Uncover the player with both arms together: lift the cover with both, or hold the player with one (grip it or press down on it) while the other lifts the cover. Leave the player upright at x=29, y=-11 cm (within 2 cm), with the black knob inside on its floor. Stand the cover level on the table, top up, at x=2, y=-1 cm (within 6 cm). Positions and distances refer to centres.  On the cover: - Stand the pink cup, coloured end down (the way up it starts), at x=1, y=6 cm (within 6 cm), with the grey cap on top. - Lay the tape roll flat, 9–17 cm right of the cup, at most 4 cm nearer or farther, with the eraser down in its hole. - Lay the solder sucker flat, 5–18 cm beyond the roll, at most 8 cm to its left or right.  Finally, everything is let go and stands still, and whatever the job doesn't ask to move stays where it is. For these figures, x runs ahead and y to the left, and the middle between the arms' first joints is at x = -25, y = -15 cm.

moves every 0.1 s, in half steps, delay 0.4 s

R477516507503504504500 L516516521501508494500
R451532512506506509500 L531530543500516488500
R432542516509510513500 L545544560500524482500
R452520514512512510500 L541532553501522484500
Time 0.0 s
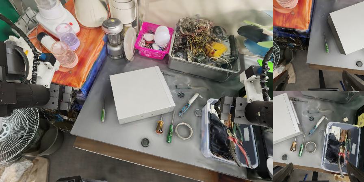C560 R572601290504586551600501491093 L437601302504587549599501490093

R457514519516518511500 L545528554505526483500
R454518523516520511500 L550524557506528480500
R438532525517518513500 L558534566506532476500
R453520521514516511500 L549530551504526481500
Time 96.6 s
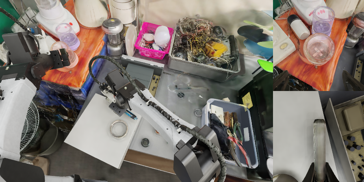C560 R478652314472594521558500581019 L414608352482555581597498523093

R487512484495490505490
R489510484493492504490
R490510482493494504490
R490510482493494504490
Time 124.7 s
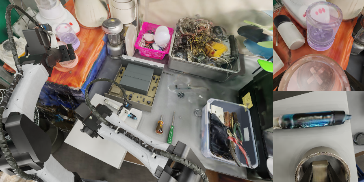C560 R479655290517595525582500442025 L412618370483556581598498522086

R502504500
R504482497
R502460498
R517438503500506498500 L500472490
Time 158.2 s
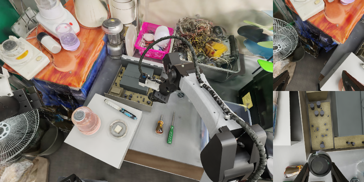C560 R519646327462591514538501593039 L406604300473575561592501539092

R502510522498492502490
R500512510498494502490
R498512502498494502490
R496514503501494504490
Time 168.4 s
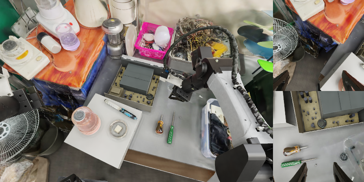C560 R540633321463590521547499588047 L406604300473575561592501539092

R494488471497502507500
R488494482
R491494485
R491494485
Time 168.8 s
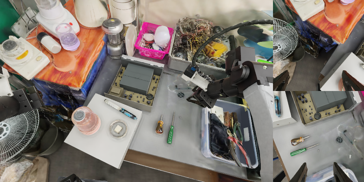C560 R552620311462587530560498580047 L406604300473575561592501539092

R493492485
R493492485
R493490487
R493490487
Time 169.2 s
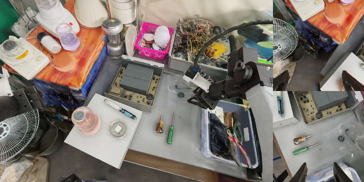C560 R552620310461587529561500580047 L406604300473575561592501539092

R493490487
R493490487
R493490487
R493490487
R494490491
R497494495
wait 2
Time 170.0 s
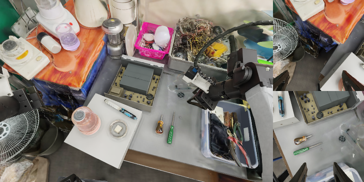C560 R552620309460587529561501580047 L406604300473575561592501539092

hold
L515504526504504499460
L532508551510508498460
L545512573514512497474
L532516557509508496494
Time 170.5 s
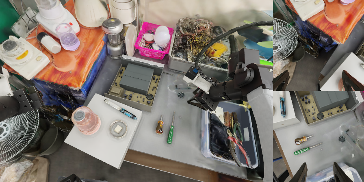C560 R552619309460587530560500580047 L406604300473575561592501539092

L526514558511504496500
L531512565514506497500
L544514579516510497500
L530514561511506496500
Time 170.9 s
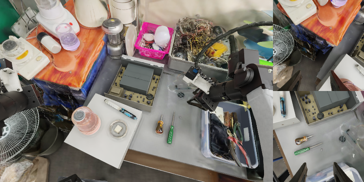C560 R552619308460587530560501580047 L412605307477572565594499533050

L526512560513504495500
L531508565516506497500
L546512579516510497500
L534512560511508496500
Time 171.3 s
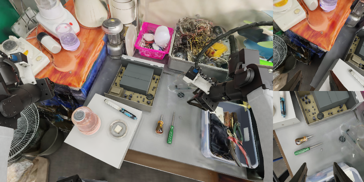C560 R551619308460587530561500580047 L418607316483569570596496527048

L530512561513506495500
L533510565516506497500
L546514579518510497500
L553520583515514495500
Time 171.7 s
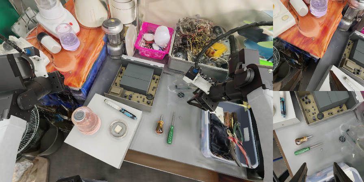C560 R551619308460587530561501580047 L424608325488565575597493522048

L551520584517512495500
L548516578517512495500
L552518577519512494500
L556522577519512494500
